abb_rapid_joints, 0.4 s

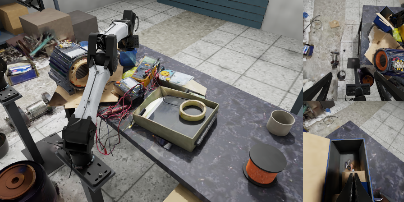R joints 30 157 149 -40 -8 -10, 578 50 69, 51 45 -73, 67 -75 1, 6. L joints 12 78 97 -83 7 11, 279 342 293, 45 -2 -89, -1 -100 2, 95. Camera -205 -760 635, 59 50 -64, 64 -76 0
T_ROB_R: MoveAbsJ [29.6,156.8,149.0,-40.4,-7.9,-10.1], vmax, fine, tool0;
T_ROB_R: g_MoveTo 6.1;
T_ROB_L: MoveAbsJ [12.2,77.6,96.6,-83.2,6.6,11.2], vmax, fine, tool0;
T_ROB_L: g_MoveTo 94.6;

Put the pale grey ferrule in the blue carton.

T_ROB_R: MoveAbsJ [29.8,157.0,149.0,-38.3,-10.4,-11.1], vmax, fine, tool0;
T_ROB_R: g_MoveTo 2.1;
